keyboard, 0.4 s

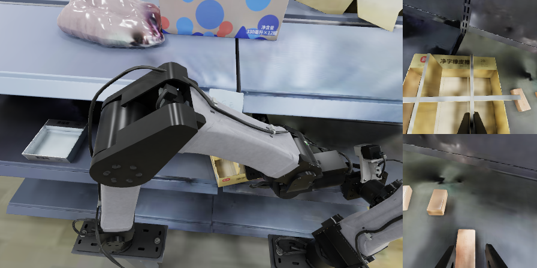R 418 539 326, -14 43 89, 98 -9 19, 35. L 152 463 329, -5 60 80, 97 -17 19, 5. Camera 574, 2 77 64, 100 -2 0

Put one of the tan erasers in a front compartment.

L> x3
